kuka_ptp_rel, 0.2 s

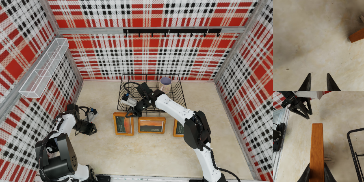R joints 40 130 116 -47 -46 -26, 332 130 157, -21 76 -62, 93 -4 -36, 21. L joints 21 87 54 -53 22 40, 264 339 77, 19 -32 -93, -37 -90 23, 28. Camera -91 42 887, 64 4 -77, 4 -100 -2

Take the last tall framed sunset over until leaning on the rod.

R: PTP_REL {A1 -0.68, A2 2.67, A3 3.52, A4 -1.65, A5 -1.09, A6 0.02}
R: GRIP(0.0)
L: PTP_REL {A1 0.18, A2 0.16, A3 0.11, A4 -0.04, A5 0.23, A6 0.14}
L: GRIP(29.6)
